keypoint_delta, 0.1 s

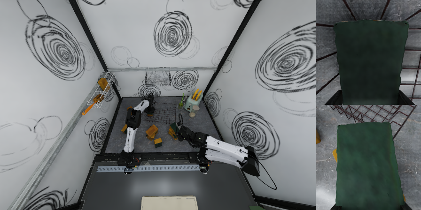R 185 765 314, -30 76 57, 89 0 46, 54. L -93 845 589, 1 98 17, 99 1 -12, 65. Camera 889, 0 77 64, 100 0 0

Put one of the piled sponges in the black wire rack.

R500470498527498516464499483 L496449495505499504496499502
